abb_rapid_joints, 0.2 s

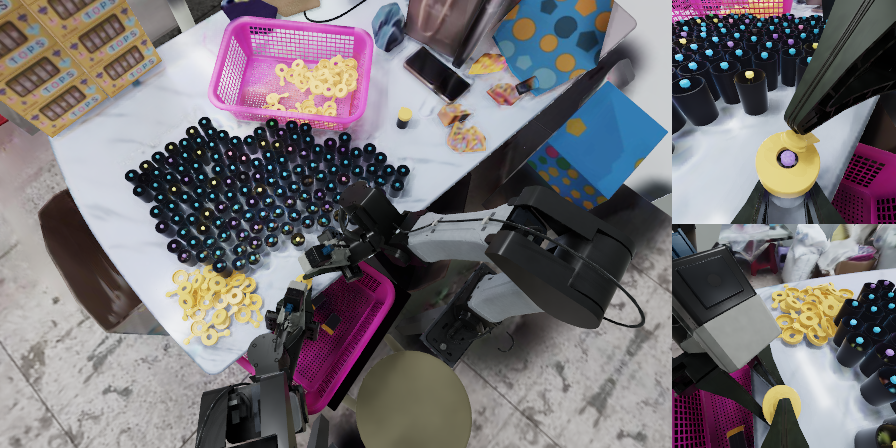R joints 7 89 25 19 -54 -41, 277 -59 68, 31 85 -43, 94 -33 2, 0. L joints -34 121 20 78 25 10, 274 -36 13, 47 -81 -35, -86 -50 1, 26. Camera 156 -1 762, 21 -23 -95, -73 -69 1
T_ROB_R: MoveAbsJ [6.9,89.3,24.5,18.6,-53.8,-41.1], vmax, fine, tool0;
T_ROB_R: g_MoveTo 0.0;
T_ROB_L: MoveAbsJ [-33.6,121.1,19.6,78.4,24.6,9.7], vmax, fine, tool0;
T_ROB_L: g_MoveTo 25.7;

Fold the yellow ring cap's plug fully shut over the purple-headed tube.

T_ROB_R: MoveAbsJ [9.0,93.5,25.1,23.1,-51.5,-37.6], vmax, fine, tool0;
T_ROB_L: g_MoveTo 15.3;
